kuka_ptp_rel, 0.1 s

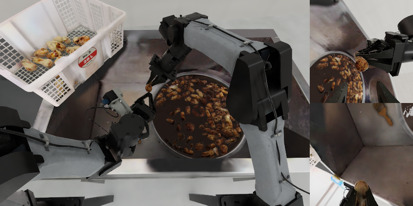R joints 25 141 123 -69 -38 44, 398 0 60, -22 57 -79, -37 -80 -47, 12. L joints -55 108 32 57 -37 -71, 320 16 82, 93 -28 -25, 6 -55 83, 45. Camera 56 -4 552, 47 -2 -88, -2 -100 1

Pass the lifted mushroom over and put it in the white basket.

R: PTP_REL {A1 -0.05, A2 -0.38, A3 -0.41, A4 0.25, A5 -0.19, A6 0.25}
R: GRIP(9.4)
L: PTP_REL {A1 1.16, A2 0.94, A3 0.94, A4 0.30, A5 0.99, A6 0.48}
L: GRIP(45.9)
